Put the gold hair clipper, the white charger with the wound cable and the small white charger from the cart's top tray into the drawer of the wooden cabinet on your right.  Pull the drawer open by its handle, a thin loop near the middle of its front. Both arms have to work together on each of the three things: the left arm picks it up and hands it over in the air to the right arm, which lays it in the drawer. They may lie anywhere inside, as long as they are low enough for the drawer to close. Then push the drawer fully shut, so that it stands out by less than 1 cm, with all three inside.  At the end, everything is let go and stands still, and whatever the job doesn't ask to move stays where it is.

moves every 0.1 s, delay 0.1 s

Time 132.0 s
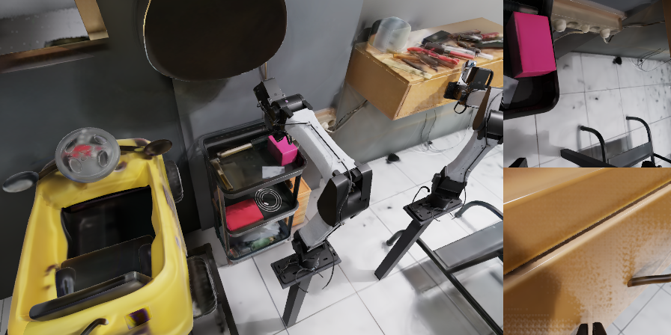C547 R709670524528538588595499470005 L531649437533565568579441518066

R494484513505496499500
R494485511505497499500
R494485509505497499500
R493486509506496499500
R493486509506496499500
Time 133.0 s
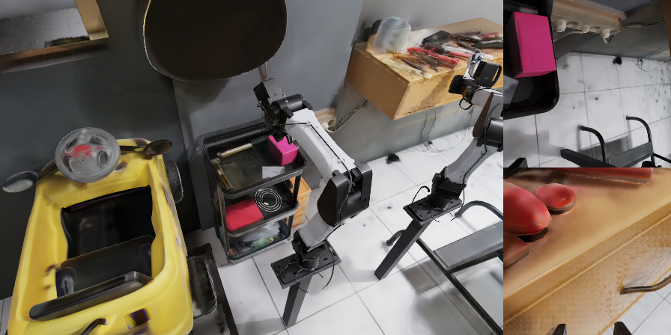C547 R707656517525530592596500473035 L531649437533565568579441518066

R501500474494499502500
R501518491491499503500
R502521495491500503500
R503514495494501501500
R504509495496501500500
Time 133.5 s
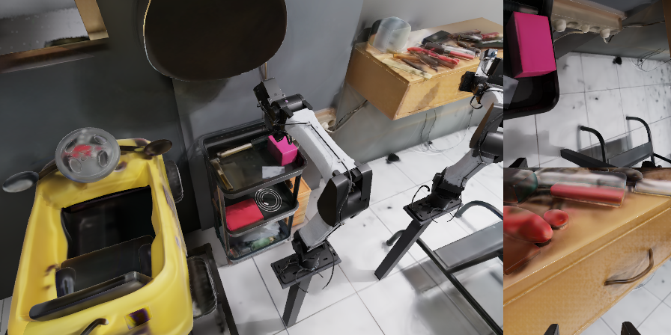C547 R707651509524531592597501474039 L531649437533565568579441518066

R503506496497501500500
R502504497
R502502498
R502500499
R502498499
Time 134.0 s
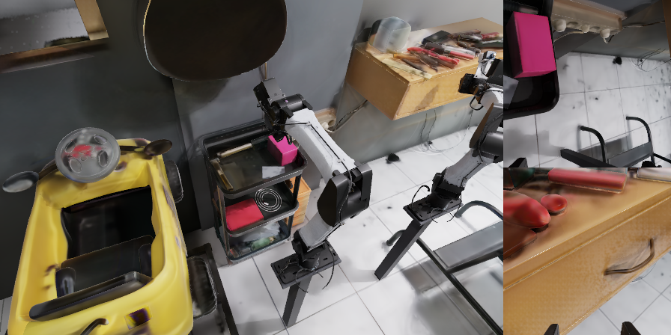C547 R707653509524534591597500474039 L531649437533565568579441518066

R501498499
R501498500
hold
hold
hold
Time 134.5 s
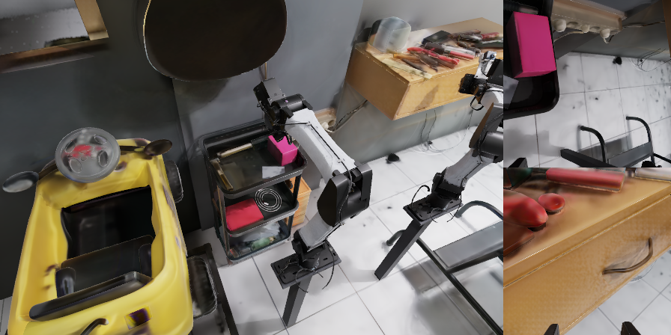C547 R707653509524534591597500474039 L531649437533565568579441518066

hold
hold
hold
hold
hold
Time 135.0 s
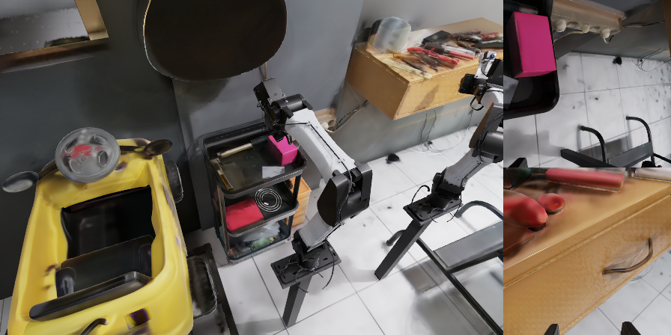C547 R707653509524534591597500474039 L531649437533565568579441518066

hold
hold
hold
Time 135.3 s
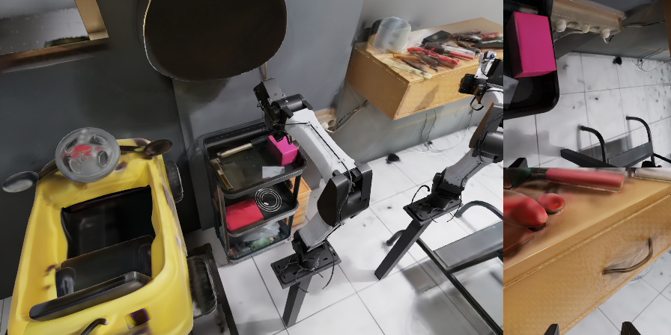C547 R707653509524534591597500474039 L531649437533565568579441518066

hold
hold
hold
hold
hold
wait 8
done
